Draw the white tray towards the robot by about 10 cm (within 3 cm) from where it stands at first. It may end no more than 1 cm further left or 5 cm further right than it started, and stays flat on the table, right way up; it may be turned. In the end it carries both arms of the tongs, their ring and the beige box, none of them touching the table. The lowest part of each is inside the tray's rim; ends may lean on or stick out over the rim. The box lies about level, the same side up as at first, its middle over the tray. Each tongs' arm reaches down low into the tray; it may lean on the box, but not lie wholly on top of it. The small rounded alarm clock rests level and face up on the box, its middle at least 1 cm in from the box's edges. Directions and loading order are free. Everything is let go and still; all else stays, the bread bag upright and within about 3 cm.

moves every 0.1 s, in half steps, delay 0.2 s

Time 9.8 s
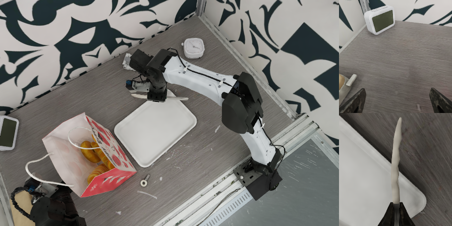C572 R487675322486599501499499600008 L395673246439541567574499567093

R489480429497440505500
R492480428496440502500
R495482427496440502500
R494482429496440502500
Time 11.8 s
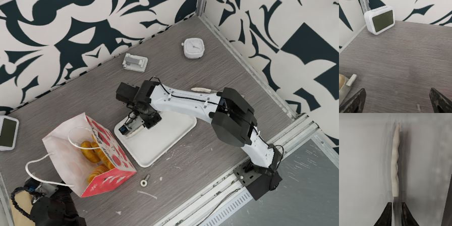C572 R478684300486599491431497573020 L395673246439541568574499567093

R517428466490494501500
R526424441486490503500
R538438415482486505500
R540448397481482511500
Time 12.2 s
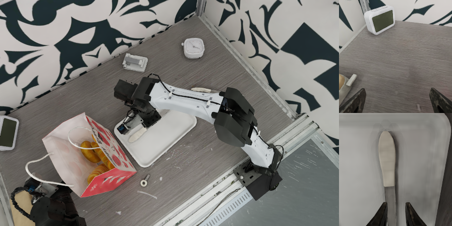C572 R478679298486598489431498572026 L395673246439541567574499567093

R540466395480480513500
R529478400480480516500
R522482404481482519500
R519480405481482521500
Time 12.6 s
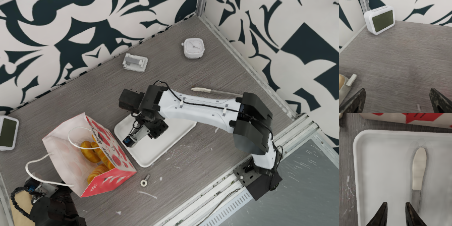C572 R485674285485597480426502567026 L395673246439541567574499567093

R515476403479480525500
R513474403476480525500
R510476411476480525500
R499480413480484520500
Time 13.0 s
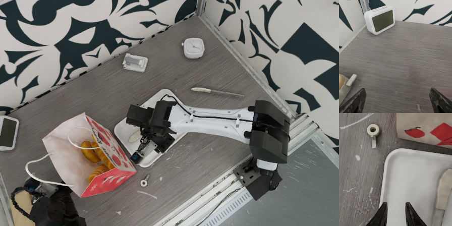C572 R489674271482594471420503559026 L395673246439541567574499567093

R493480419484488518500
R487480425487490516500
R492482435488494511500
R495480456489498510500
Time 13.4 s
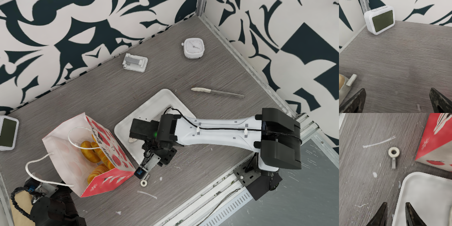C572 R489674259478590463415500552026 L395673246439541567574499567093

R492482468491500506500
R490484475492502505500
R487484475492502505500
R485486476492500505500
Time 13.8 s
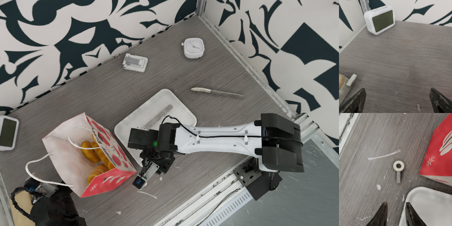C572 R487674253476589461413499550026 L395673246439541567574499567093

R483486479493500503500
R480488480493500503500
R481494478494500501500
R489498481493500500500
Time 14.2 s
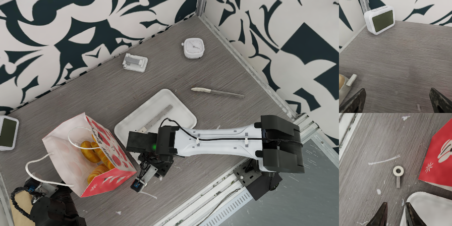C572 R485673251474588460413497550026 L395673246439541567574499567093

R493498486493500500500
R495496490493502500500
R497494491493502500500
R497494491494500501500
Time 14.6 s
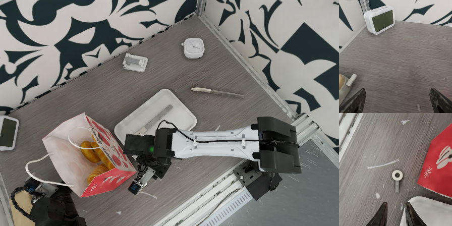C572 R484673249475588460413498550026 L395673246439541567574499567093

R497494491
R498496492
R497496493
R498498496
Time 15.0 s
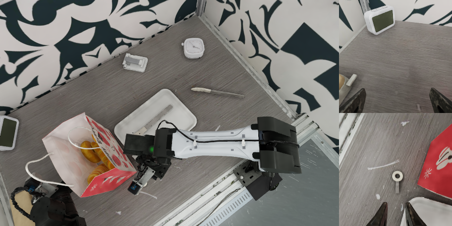C572 R484673249474587459413498550026 L395673246439541568574499567093

hold
hold
hold
hold
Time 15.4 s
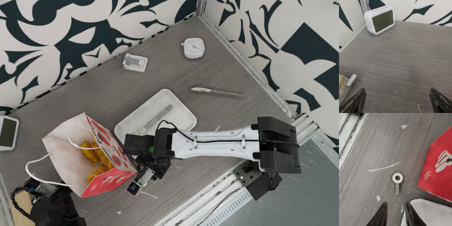C572 R483673248474587457413498550026 L395673246439541567574499567093

R499522502
R497542505
R500542504
R505550503
R506548502
R504548500
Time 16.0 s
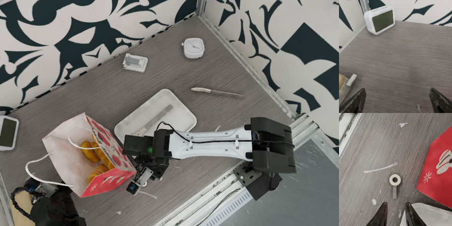C572 R482676248473587457413498550026 L395673246439541567574499567093

R507542500
R508536498
R507530497
R509530497
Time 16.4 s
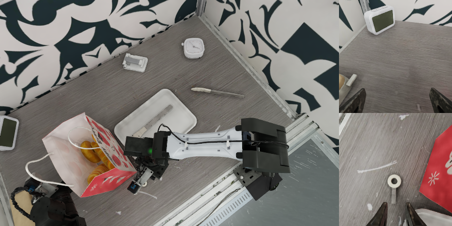C572 R481682248473586457413498550026 L395673246439541567574499567093

R511532498
R513534499
R511534498
R513528499
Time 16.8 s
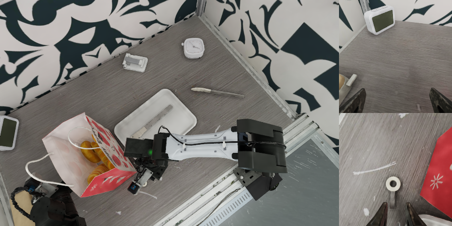C572 R481684248473586457413497549026 L395673246439541568574499567093

R514522500
R514516500
R514514500
R516514501500502493500
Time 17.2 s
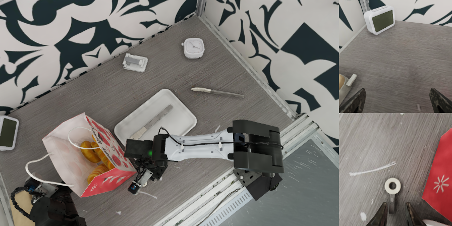C572 R480686248472586457413497549027 L395673246439541568574499567093

R513512501502502494495
R509508501500502496495
R506506502501500498492
R503504502501500498492
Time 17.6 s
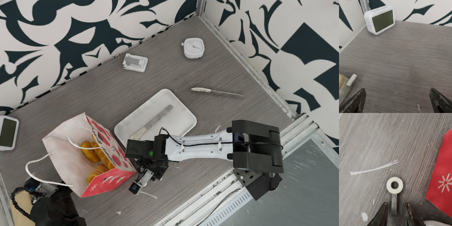C572 R481687247473586457413498550024 L395673246439541567574499567093

R502502501501500498492
R499500502500500500493
R499500502502500501494
R499498502502500501495
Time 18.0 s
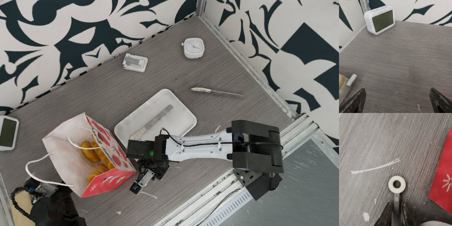C572 R482688247474587457413499550013 L395673246439541567574499567093

R499498502502500501495
R499498502502500501495
R499498502502500501495
R499498502502500501495
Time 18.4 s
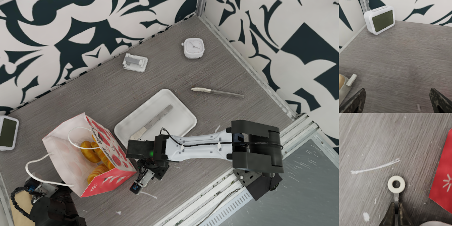C572 R482688247474587457413499550006 L395673246439541567574499567093

R499500502500500500506
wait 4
R499470502
R499440502
R512402518502506501500
R522370533500510504500
R540386552500516507500
R550422570500520504500
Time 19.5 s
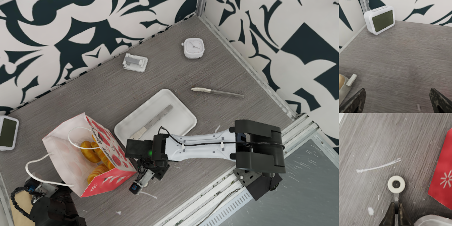C572 R483683248476587458414501550006 L395673246439541568574499567093

R560468577500520500500
R556496553499514494500
R545498541497522498500
R529488536498532503500
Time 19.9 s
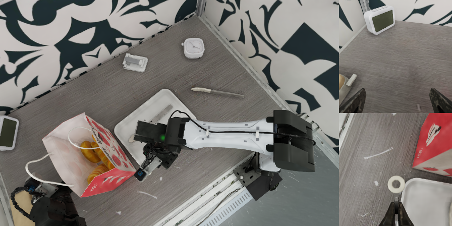C572 R490672258469587461420498560006 L395673246439541568574499567093

R529482547500546507500
R522480562502554508500
R521482571502558508500
R522484576500560507500
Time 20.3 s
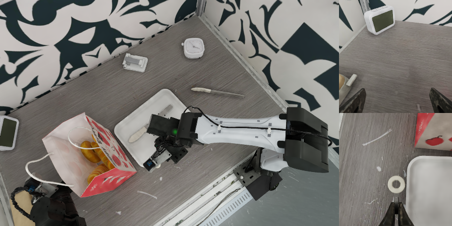C572 R498674264467588465429501571006 L395673246439541567574499567093

R525486578500560507500
R525486578502560508500
R525486578502560508500
R525488578503558507500
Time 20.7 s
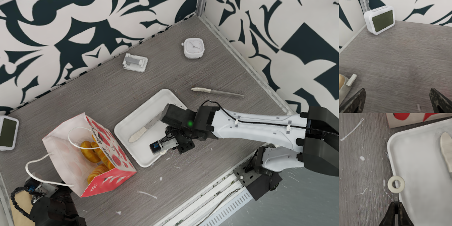C572 R503674274459588477453501588006 L395673246439541568574499567093

R526488581503560507500
R528488582503560507500
R529488581505560508500
R530488582505558508500
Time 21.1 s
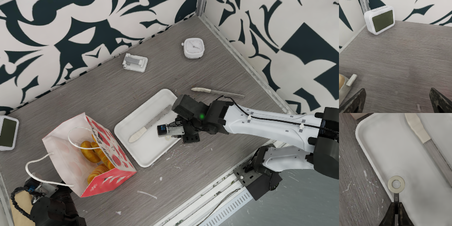C572 R509675284455589490480501598006 L395673246439541568574499567093

R526488574505558508500
R522490569503558509500
R519504560505548510500
R517518559506536509500
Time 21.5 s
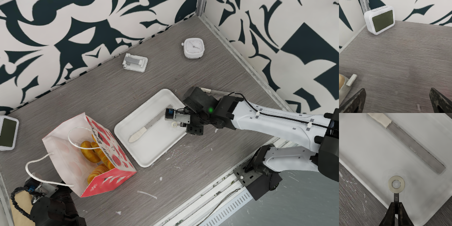C572 R515676295454589504508500600006 L395673246439541568574499567093

R508534546506524509500
R497544534506514509500
R491546521506508509500
R488536518506504509500
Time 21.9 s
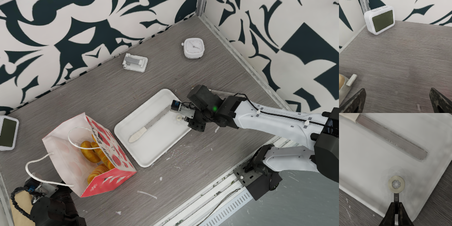C572 R519681300456589512525500597006 L395673246439542568574499567093

R484512521507504512500
R484498521507504512500
R491498513505504508500
R495498511504504505500
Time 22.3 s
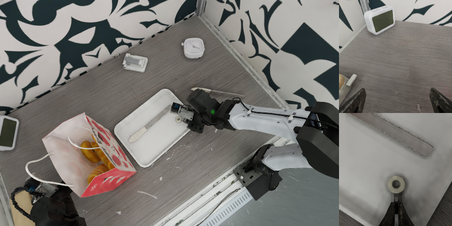C572 R518687301455588513526499597006 L395673246439542568574499567093

R495484511502504504514
R496470509502504504514
R496444509502502504510
R493416510504502505500
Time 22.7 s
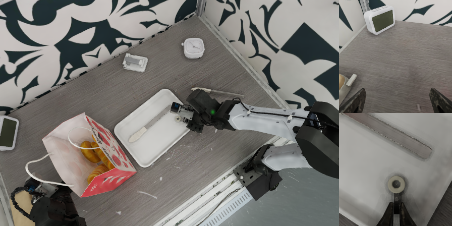C572 R518687301454588513526499597014 L395673246439542568574499567093

R476402501502510504540
R468410487500520500540
R463446464493532488540
R462474452488542482532
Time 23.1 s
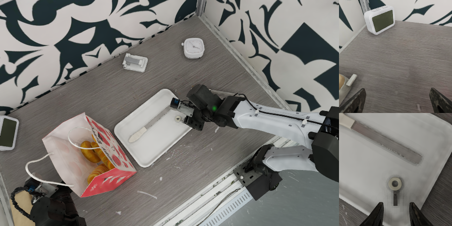C572 R516678302454587515528498596048 L395673246439542568574499567093

R461492453487552480523
R464504460488556478507
R479502474491546485500
R481496481494542487500
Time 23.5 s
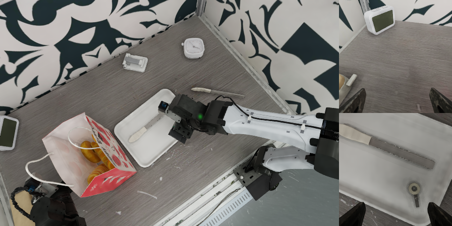C572 R507674293463591516541501591089 L395673246439542568574499567093

R482492484497538491500
R477492485497536491500
R479492481498530492500
R489492491499522494500
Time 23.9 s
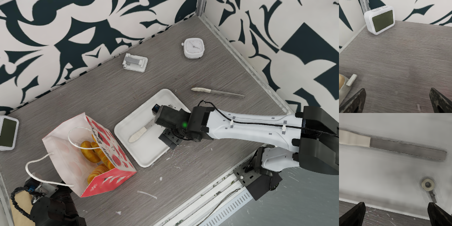C572 R503675288473595517557501582089 L395673246439542568574499567093

R493492493500518496500
R492492495500516496500
R487492491500516496500
R482490491500514496500
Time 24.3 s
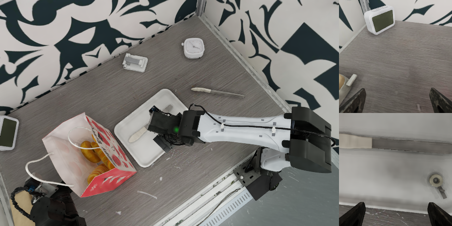C572 R501676285478596518565501576089 L395673246439542568574499567093

R485490490500514496500
R488492492500512496500
R495492497502510497500
R499492502502506497500
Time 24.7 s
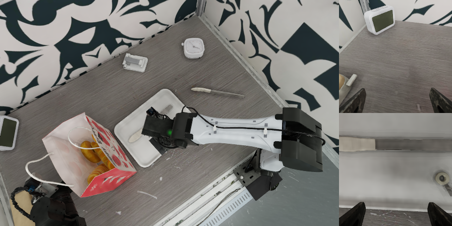C572 R498676283481597518569500572089 L395673246439542568574499567093

R498490503
R496490502
R495490504
R498492503
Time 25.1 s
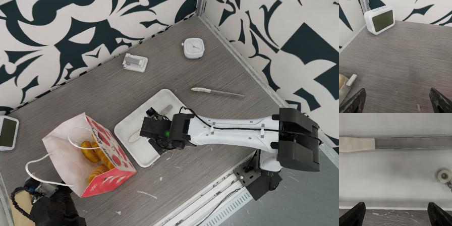C572 R498676282483597518571500570089 L395673246439542568574499567093

R499494502
hold
hold
hold
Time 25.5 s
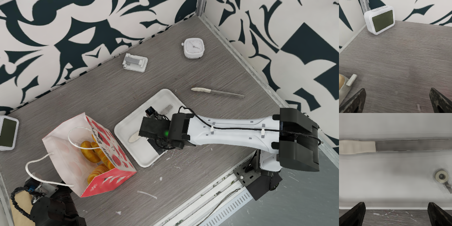C572 R497675283483597519572499570089 L395673246439542568574499567093

hold
R504526498
R509550497
R515568495
R518574495
R513560492
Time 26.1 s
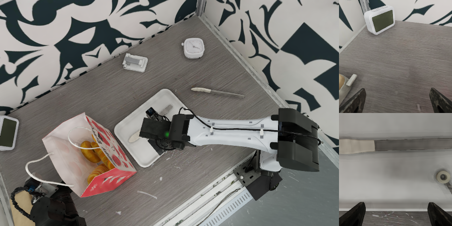C572 R498678283483597519572498570089 L395673246439542568574499567093

R509548487
R517530478501502506500
R524520470
R537508462
